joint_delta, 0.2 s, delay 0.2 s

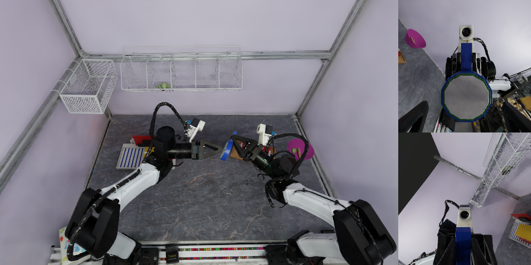R joints 25 76 32 65 -28 77, 316 -76 332, 56 76 33, 50 1 -87, 16. L joints -28 86 55 30 61 -59, 282 -12 311, 1 -100 0, -51 -1 86, 92. Camera -118 63 894, 64 -2 -77, -2 -100 1

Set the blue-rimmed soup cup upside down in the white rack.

R501499500494499499484 L475510495529464479501
